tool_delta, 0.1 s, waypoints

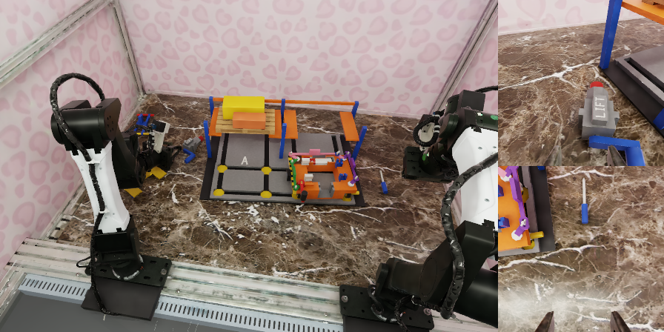R 388 538 464, 7 91 41, 99 -1 -16, 41. L -241 693 715, 49 33 80, 86 -4 -51, 35. Camera 746, 0 74 67, 100 0 0

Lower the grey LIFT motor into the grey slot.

R500500500500500500502 L507512494496508506501
